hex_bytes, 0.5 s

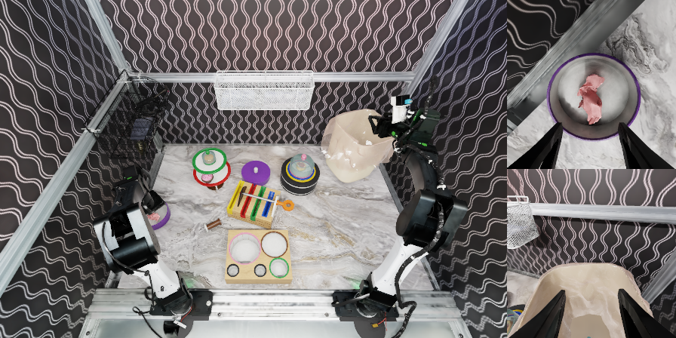R 467 540 692, -25 18 95, 97 0 26, 61. L -414 798 436, -18 97 16, 68 0 73, 65. Camera 870, -1 77 63, 100 1 0

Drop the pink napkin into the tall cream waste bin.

80080080080080080053381980296D8008008004CE
